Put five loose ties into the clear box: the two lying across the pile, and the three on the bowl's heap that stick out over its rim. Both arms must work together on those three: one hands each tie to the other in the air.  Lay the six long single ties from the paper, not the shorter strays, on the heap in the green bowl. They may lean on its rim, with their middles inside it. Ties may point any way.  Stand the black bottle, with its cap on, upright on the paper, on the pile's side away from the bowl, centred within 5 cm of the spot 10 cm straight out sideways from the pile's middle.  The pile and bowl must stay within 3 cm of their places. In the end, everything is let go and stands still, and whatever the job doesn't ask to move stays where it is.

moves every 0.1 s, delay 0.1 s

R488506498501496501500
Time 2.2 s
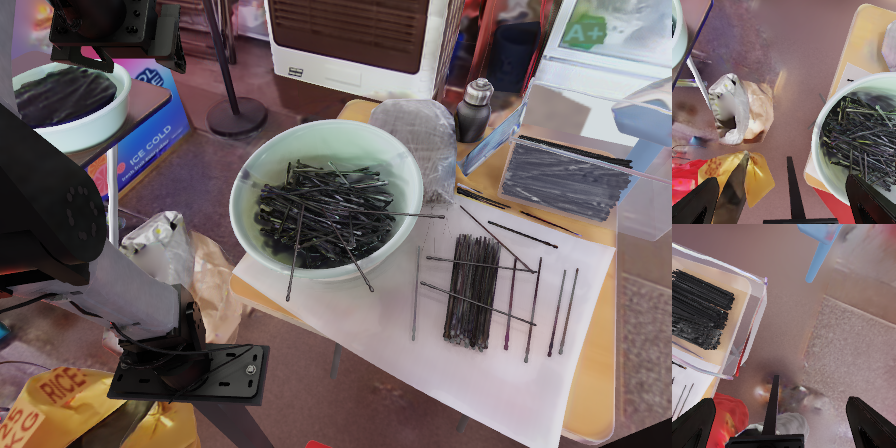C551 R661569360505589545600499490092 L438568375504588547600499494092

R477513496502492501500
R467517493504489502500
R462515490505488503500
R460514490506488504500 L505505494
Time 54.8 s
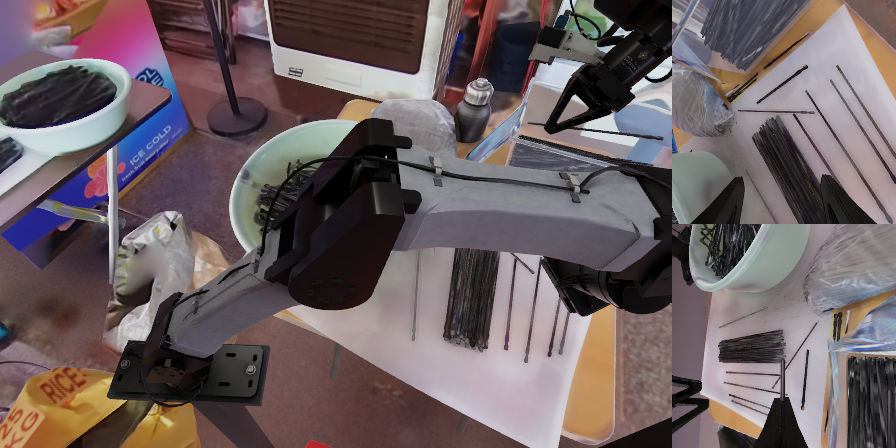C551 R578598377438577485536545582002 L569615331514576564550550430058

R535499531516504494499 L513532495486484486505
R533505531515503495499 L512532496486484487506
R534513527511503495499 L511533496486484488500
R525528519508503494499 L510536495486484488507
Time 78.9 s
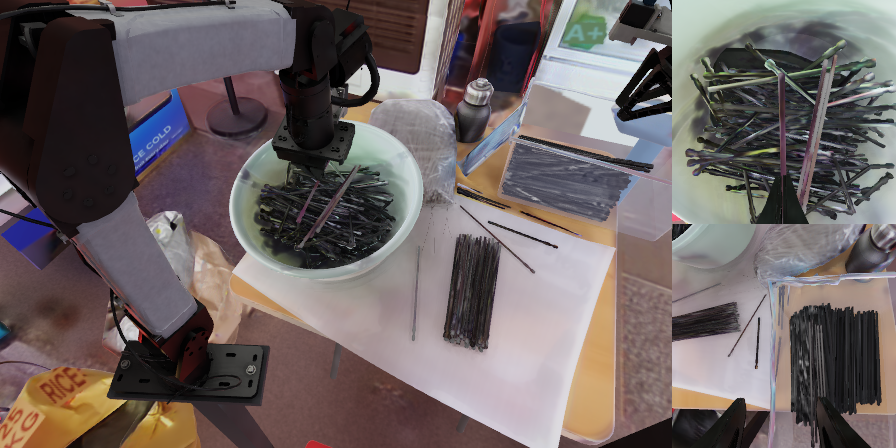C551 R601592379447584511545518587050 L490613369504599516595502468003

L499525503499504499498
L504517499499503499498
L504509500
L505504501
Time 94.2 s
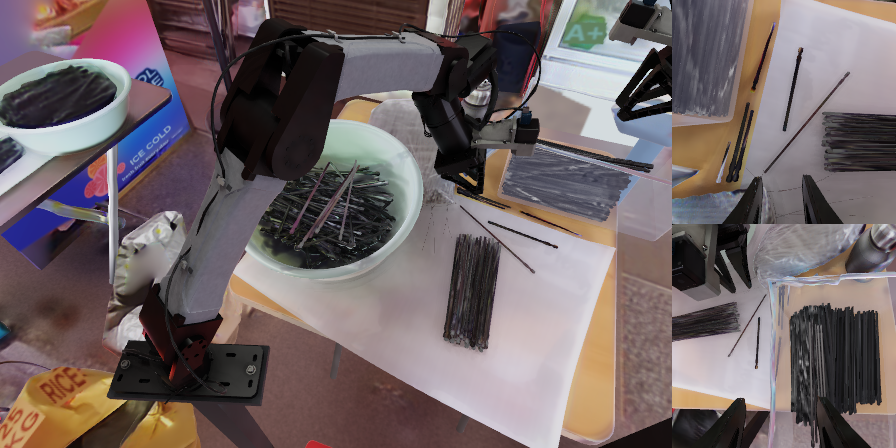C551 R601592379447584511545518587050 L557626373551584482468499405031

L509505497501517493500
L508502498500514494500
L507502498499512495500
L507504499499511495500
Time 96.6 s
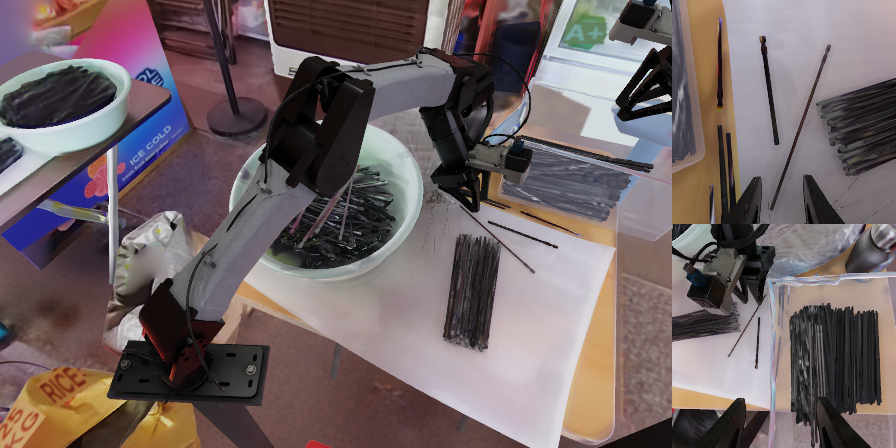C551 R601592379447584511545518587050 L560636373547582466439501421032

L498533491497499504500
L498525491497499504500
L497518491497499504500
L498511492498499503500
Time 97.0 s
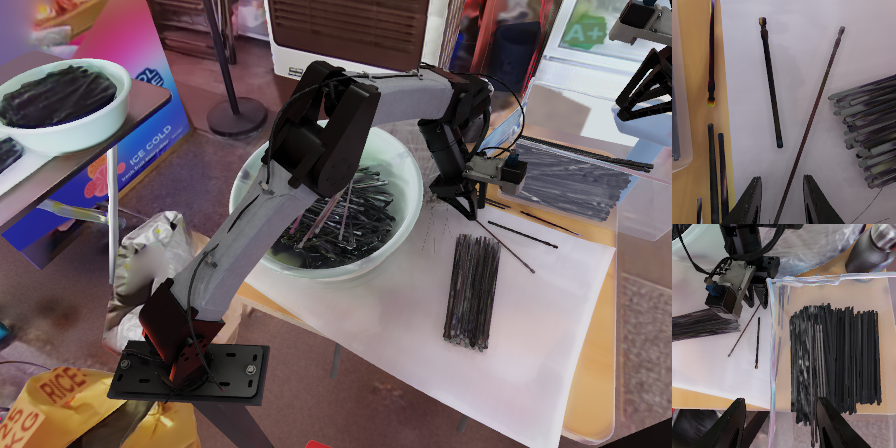C551 R601592379447584511545518587050 L560642373547582466439502421032

L499509492498499503500
L498509492498499503500
L498508493498499503500
L498507495499499503469
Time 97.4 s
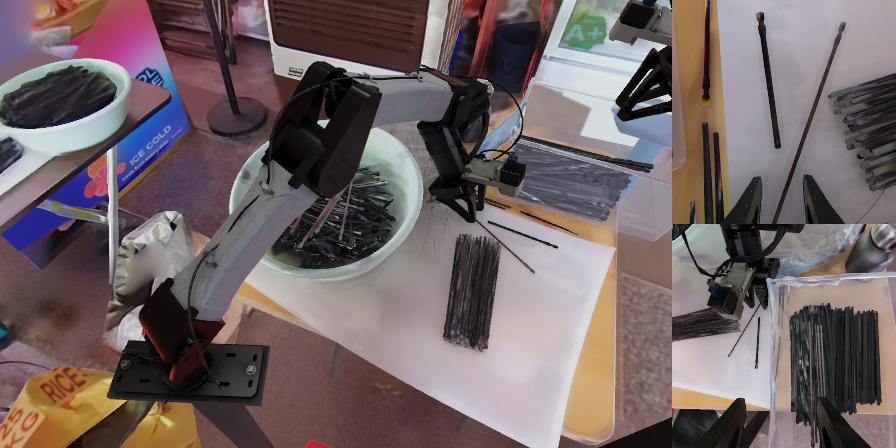C551 R601592379447584511545518587050 L560643373547582466440501420032

L498506495499500502469
L497506496500500503490
L496507497500500504500
L496507496500500504500
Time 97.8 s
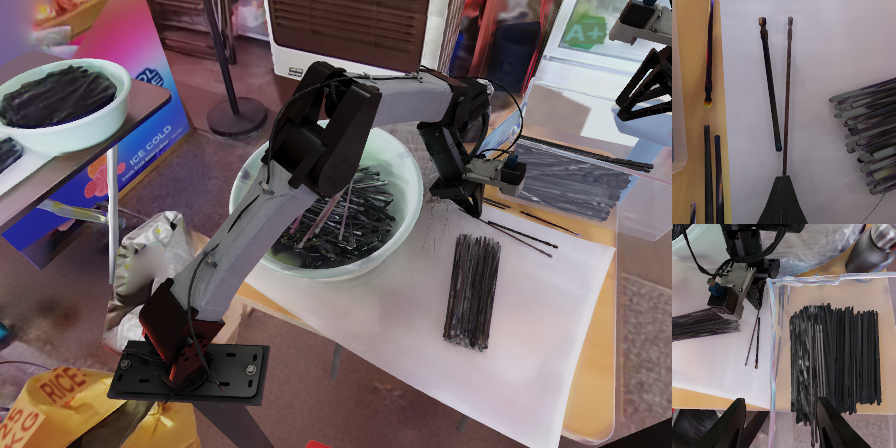C551 R601592379447584511545518587050 L561643373548581465440501420002

L496507497500500503500
L496495497501500503499
L495484497500500504499
L493466497501499503499
L494448502503499500499
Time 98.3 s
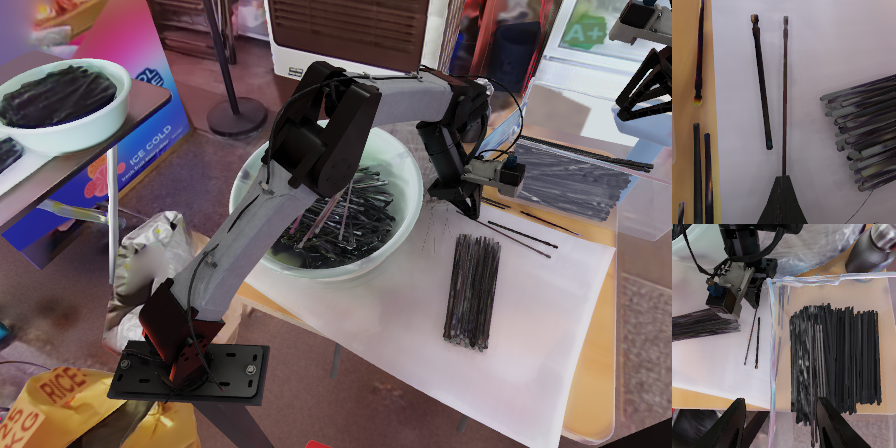C551 R601592379447584511545518587050 L559643371544581462440495420002

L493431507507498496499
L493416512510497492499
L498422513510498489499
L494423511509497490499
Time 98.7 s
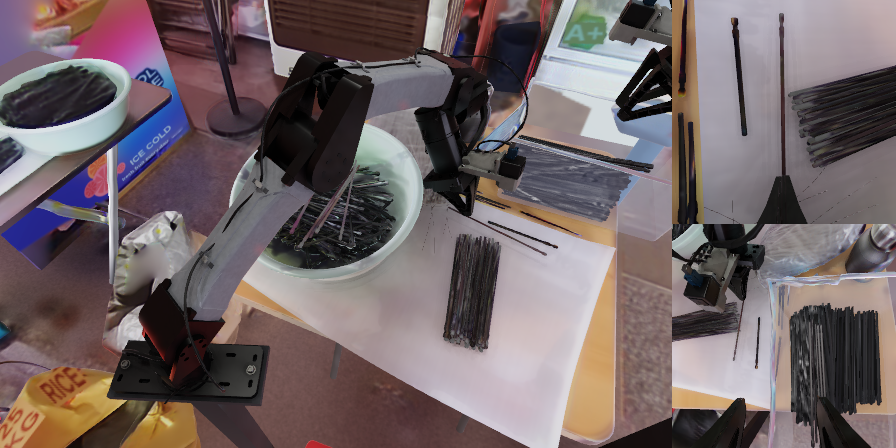C551 R601592379447584511545518587050 L554634369540583462441491420002

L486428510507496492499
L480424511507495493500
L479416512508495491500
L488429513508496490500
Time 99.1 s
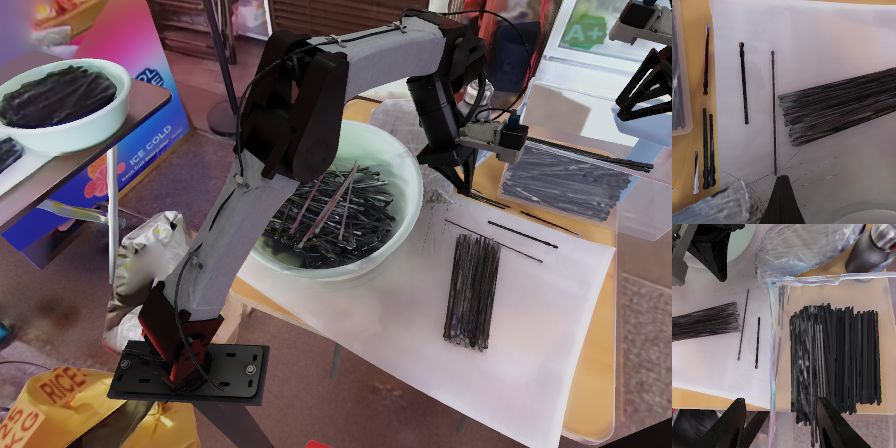C551 R601592379447584511545518587050 L549620368540584463444491418000

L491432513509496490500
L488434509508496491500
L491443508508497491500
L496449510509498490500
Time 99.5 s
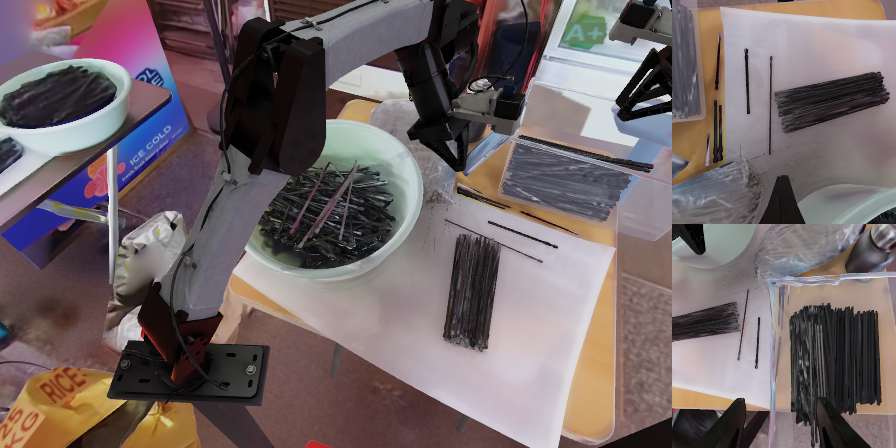C551 R601592379447584511545518587050 L545610369542584465446492416000

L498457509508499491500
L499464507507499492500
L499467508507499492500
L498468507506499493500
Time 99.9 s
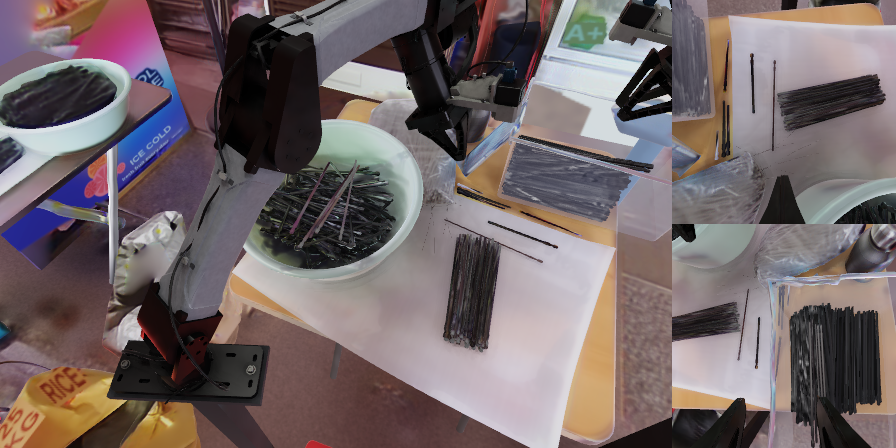C551 R601592379447584511545518587050 L544605370544584467447495416000

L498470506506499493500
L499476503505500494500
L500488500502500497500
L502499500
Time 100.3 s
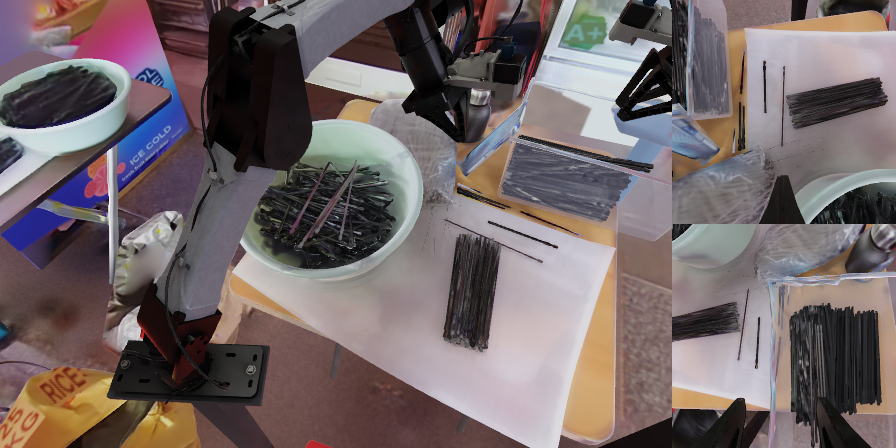C551 R601592379447584511545518587050 L543597371549583473448503415000

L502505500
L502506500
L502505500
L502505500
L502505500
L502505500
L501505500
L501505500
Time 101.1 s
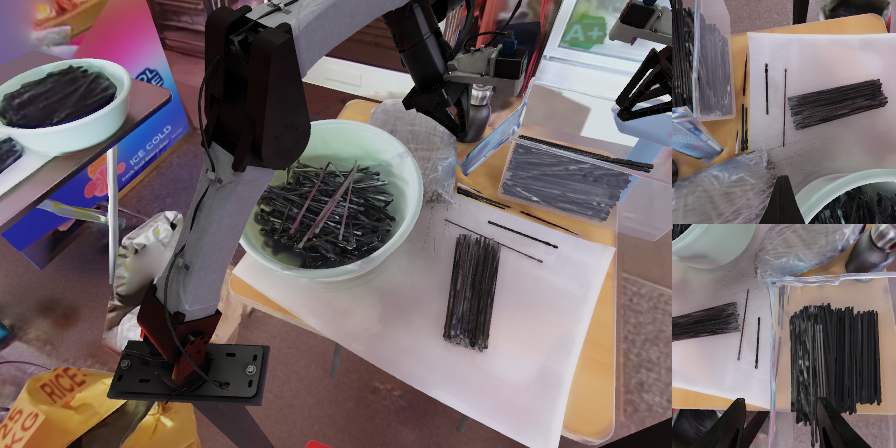C551 R601592379447584511545518587050 L544596371550582473448504415000

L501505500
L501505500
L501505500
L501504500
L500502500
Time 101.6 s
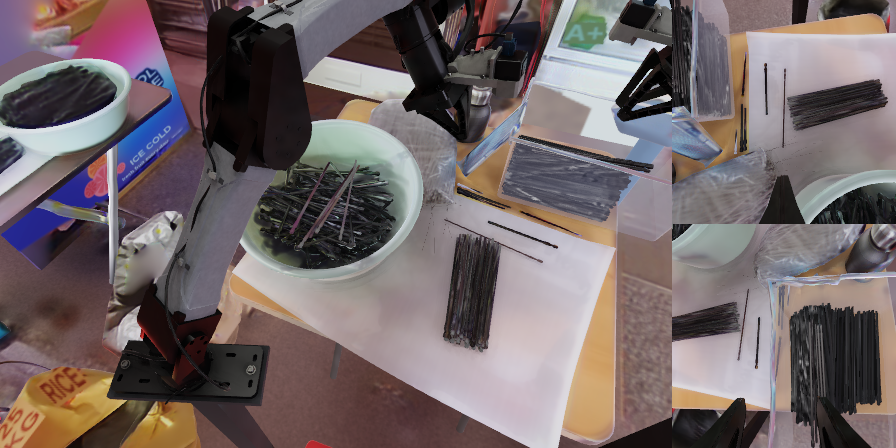C551 R601592379447584511545518587050 L544597371549582472448503415000

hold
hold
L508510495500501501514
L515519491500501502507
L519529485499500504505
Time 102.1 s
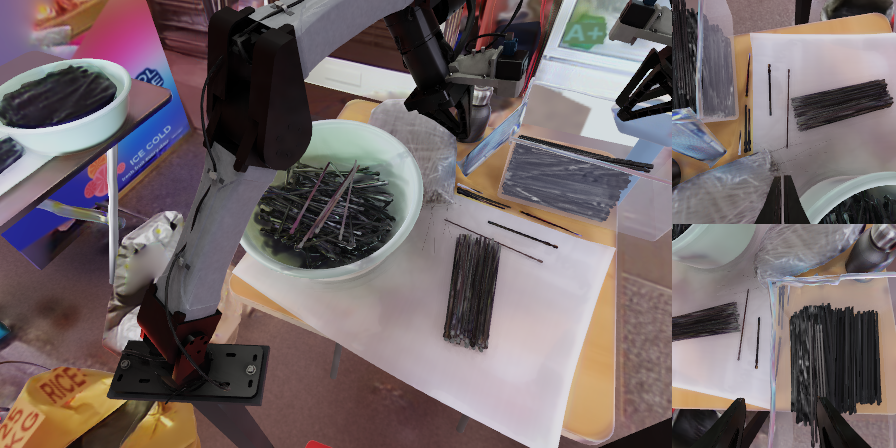C551 R601592379447584511545518587050 L545597373551582474448506415007

L522534478497500505500
L521535477497500506505
L520534480498499507500
L519536482499498507506
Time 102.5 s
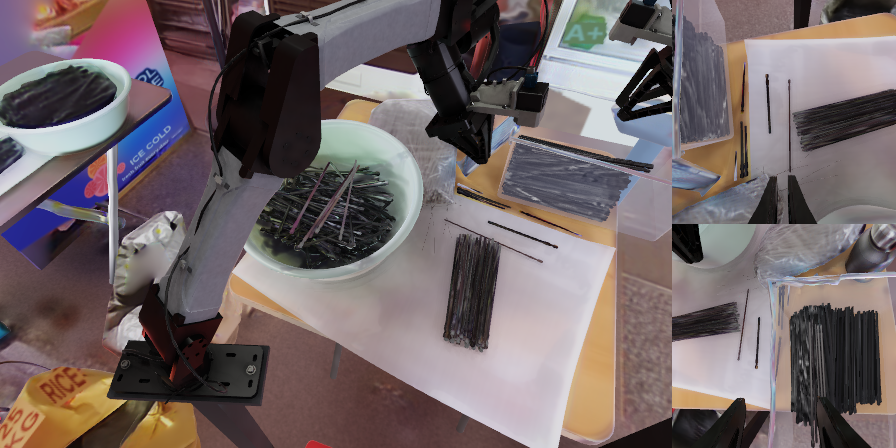C551 R601592379447584511545518587050 L553605368551582472446506416009

L519538482499498508500
L519538481499498508506
L519538482499498508500
L519538482499498508506
